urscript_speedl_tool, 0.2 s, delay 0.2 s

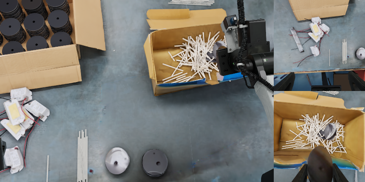R 253 880 412, -10 87 49, 97 -1 24, 42. L -347 760 135, -1 90 44, 100 -2 5, 94. Camera 1071, 0 94 33, 100 0 0

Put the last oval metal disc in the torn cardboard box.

speedl(in_tool([-0.022, 0.026, 0.225, -0.04, -0.07, 0.09]), a=5) # right
rq_move(255) # right
speedl(in_tool([0.000, 0.000, 0.000, 0.00, 0.00, 0.00]), a=5) # left
rq_move(0) # left
